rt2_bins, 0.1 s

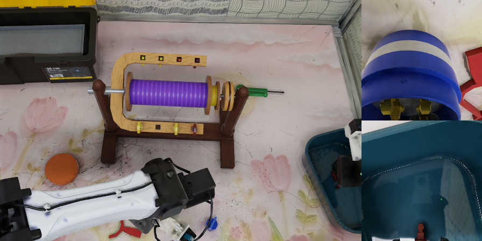R 249 -441 57, 40 2 -92, 3 -100 -1, 30. L 158 36 63, 17 22 -96, -77 63 1, 6. Camera -3 -11 843, 43 -4 -90, -1 -100 4

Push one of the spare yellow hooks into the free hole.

0 127 129 138 128 129 128 167 128 128 134 128 128 128 255
